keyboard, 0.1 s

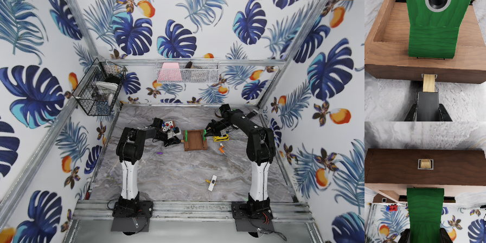R 155 805 556, -70 71 -1, 5 3 -100, 30. L -30 883 544, 81 59 8, 11 -3 -99, 21. Camera 907, 0 78 63, 100 0 0

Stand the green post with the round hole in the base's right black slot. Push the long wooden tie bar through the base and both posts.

R> x13 L> a12 k1 q1 j1 x3
